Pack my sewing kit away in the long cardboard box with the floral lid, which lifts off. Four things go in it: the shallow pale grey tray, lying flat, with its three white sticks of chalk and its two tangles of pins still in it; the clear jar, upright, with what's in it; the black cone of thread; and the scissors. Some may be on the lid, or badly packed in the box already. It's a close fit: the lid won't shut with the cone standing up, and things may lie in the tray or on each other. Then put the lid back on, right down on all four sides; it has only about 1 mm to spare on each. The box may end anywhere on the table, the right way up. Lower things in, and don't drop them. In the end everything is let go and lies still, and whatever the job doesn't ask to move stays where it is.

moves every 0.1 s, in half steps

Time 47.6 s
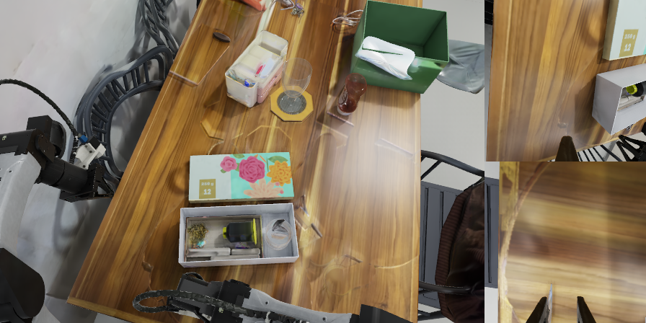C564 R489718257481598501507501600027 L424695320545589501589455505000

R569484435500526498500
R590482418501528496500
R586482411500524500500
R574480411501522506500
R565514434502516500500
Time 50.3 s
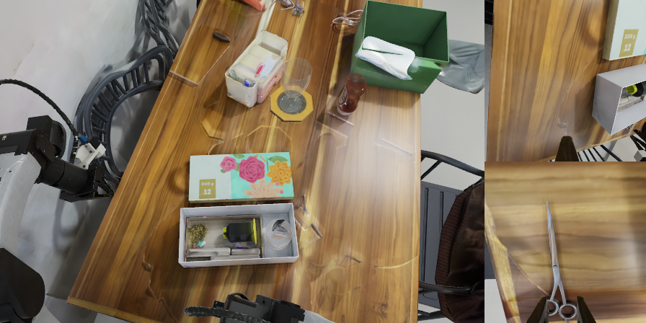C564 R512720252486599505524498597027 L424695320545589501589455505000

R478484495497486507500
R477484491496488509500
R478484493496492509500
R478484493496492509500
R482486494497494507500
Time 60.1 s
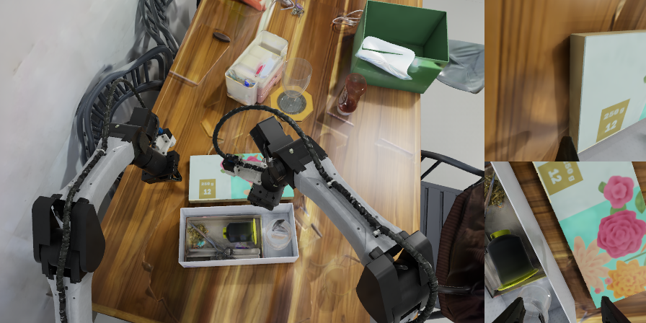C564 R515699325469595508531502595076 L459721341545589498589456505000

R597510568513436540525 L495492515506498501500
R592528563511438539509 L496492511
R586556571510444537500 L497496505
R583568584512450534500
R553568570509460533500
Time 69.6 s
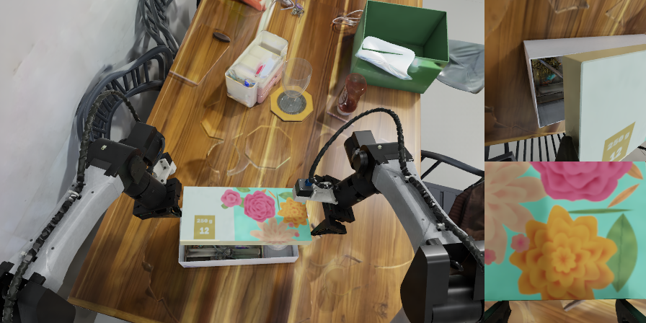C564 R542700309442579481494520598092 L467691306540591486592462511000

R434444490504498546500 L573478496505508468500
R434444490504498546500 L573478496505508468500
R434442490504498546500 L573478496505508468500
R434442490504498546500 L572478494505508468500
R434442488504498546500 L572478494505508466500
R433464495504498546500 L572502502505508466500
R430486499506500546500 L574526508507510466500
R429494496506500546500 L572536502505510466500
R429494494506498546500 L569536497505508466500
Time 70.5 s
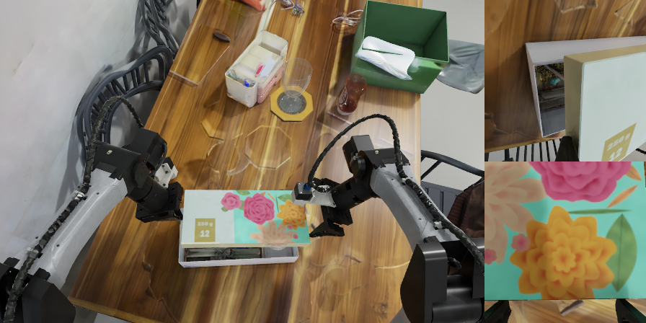C564 R541704309441579482494518598092 L466698305539591485592462511000

R429484494504498546500 L569524497505508466500
R428478492502498545500 L569512497505508466500
R429470485502498545500 L570494492507508466500
R431464475504498544500 L570486484509506465500
R432460470508498545500 L572480482514508464500
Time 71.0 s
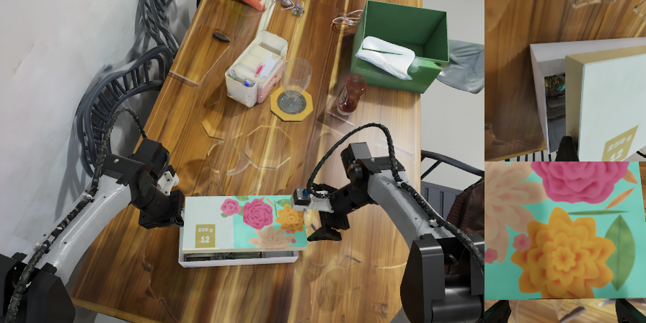C564 R541710307440578483494517598092 L466705303539591484592463512000

R434452472516498544500 L574468483521508465500
R435446476528498543500 L575462487533508464500
R434448478536496543500 L573464488541510464500
R434456470534494543500 L571474478539512464500
R434462464530492542500 L568478474535512465500
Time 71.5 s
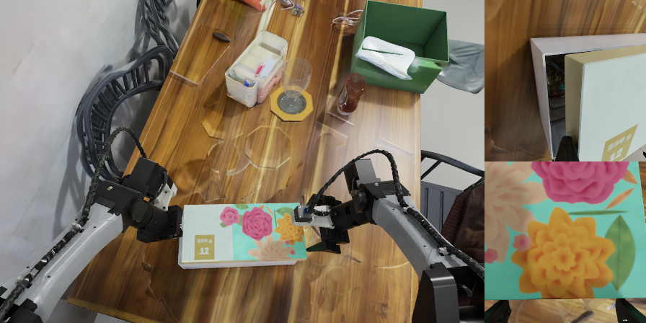C564 R541711302439579494494503600092 L465706298539592497592462506000

R436460471519492541500 L570478482525512466500
R438454479511492539500 L572474492517512465500
R440452487506492538500 L572470500511512467500
R440452487505492538500 L572470502510514465500
R441450485505490538500 L574468502510514465500
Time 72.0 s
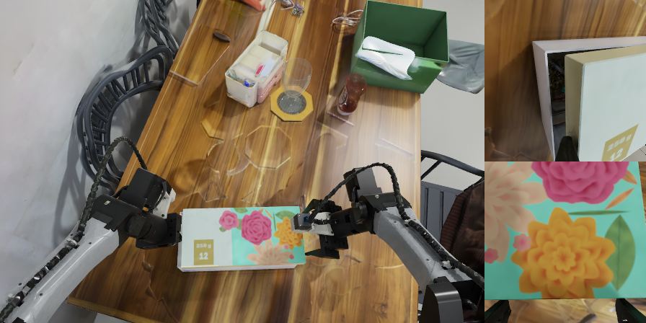C564 R540712301438579498494498600092 L465707296538593502592462504000

R441450485505490538500 L574468502510514465500
R441450485505490538500 L574468502510514465500
R442450487505490538500 L574468502510514465500
R440450489504494536500 L573472506510518463500
R438452489506498536500 L574476510510522461500
R436452490506498534500 L571480513507522459500
R438452489506498534500 L569486515505522460500
R470472493501500514500 L539498510501514475500
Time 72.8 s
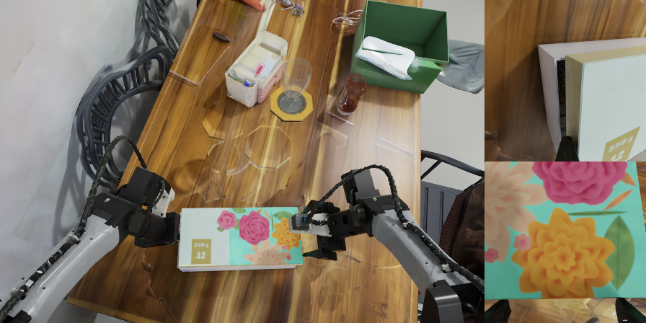C564 R539712300438578498496499600092 L463709297537593501593463503000

R502494491499504496500 L509506502498506492500
R503492497502504491500 L500502498499506494500
R501486506505502487500 L488504494497504497500
R489482505506500492500 L477500491495502497500
R481480506505500497500 L468498487493500495500
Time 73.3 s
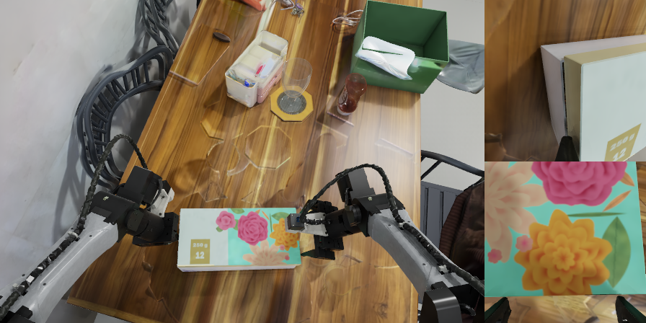C564 R538712300442582498496500600092 L462709297537593499593463500000

R478482501 L467482479492500494500
R476482501505500503500 L471466474494500491500
R474482502507500505500 L478452468497500488500
R470480503508498508500 L481442469499500488500
R470478503509496510500 L481438478503498487500
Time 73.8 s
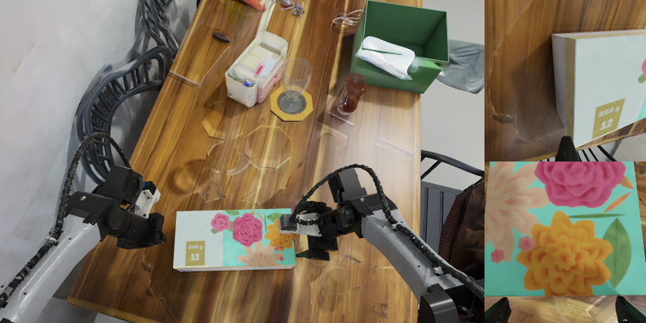C564 R535712300444583497496501600092 L455704295540592498592460503000

R472478504509496512500 L480440486503496487500
R477478499509494510500 L490458490504498489540
R481478496507492511500 L498472490502500491540
R508484490501496506500 L504484489501500494540
R535488484496498499500 L505488493501500494540
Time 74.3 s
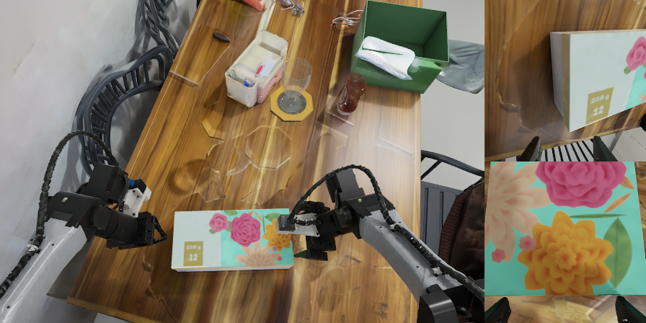C564 R534712299444583496495501600092 L453699294542591500591458504056

R541460481494500499500 L505488495501500494540
R539432483494500499500 L505488495501500494527
R525398501507498503500 L503490495503500495511
R519376512515498505500 L502492498
R513408505513498505500
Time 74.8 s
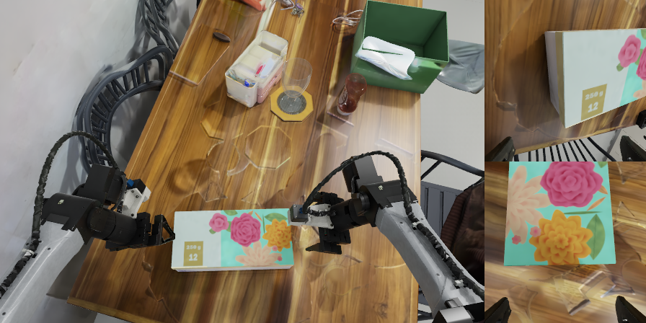C564 R540698302444583499497499600092 L454697293544590501590456503092

R510448491507498503500
R508484480 L500506498
R506492482 L500506498
R505490487 L500506498
R504490491 L499506496
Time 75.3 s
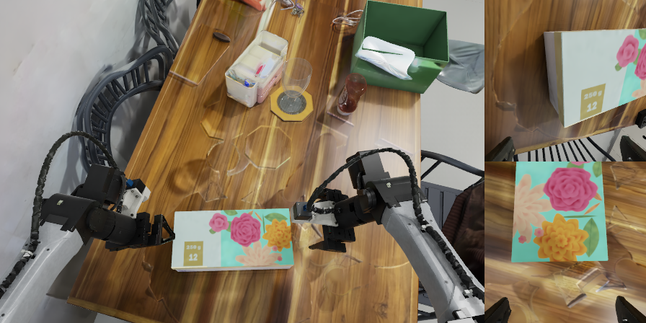C564 R540695301444583498496499600092 L454697293545590501589455503092

R503490493 L499506496
R503494493 L499506496
R501498494 L500504498
R499502496
hold
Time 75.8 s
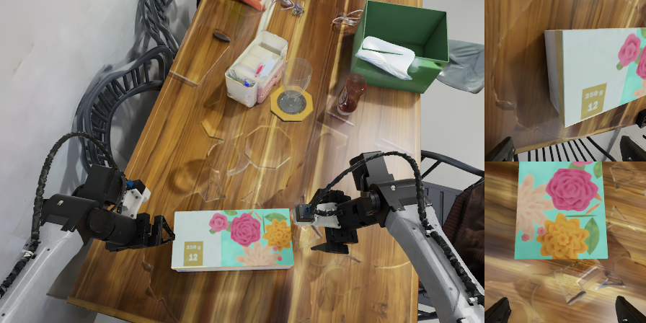C564 R541694300444583500496497600093 L454697293544590501590456503092

hold
hold
hold
hold
hold
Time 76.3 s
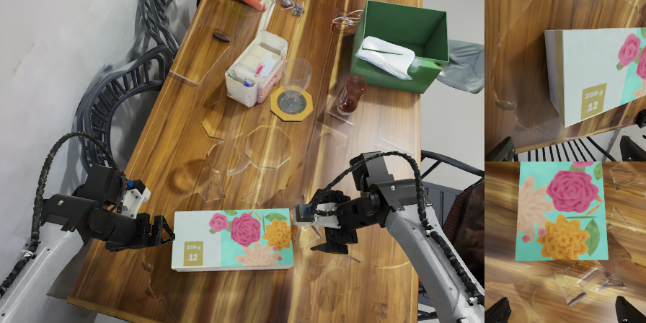C564 R541694300444583499496498600093 L454697293544590501590456503092

hold
hold
hold
hold
hold
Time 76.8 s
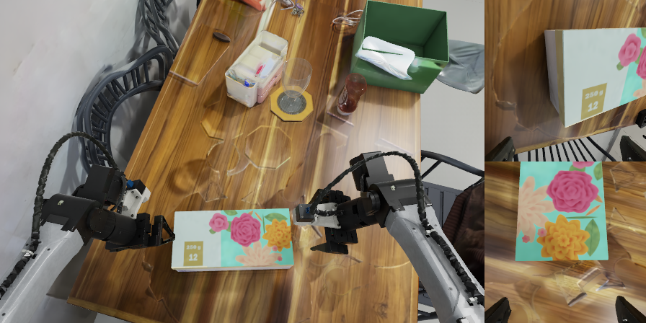C564 R541694300444583499496498600093 L454697293544590501590456503092

hold
hold
hold
hold
hold
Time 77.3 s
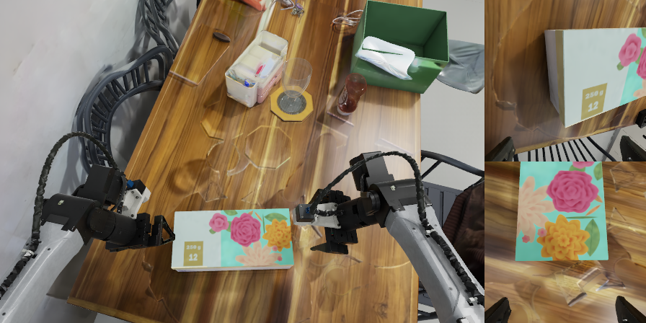C564 R541694300444583499496498600093 L454697293544590501590456503092

done
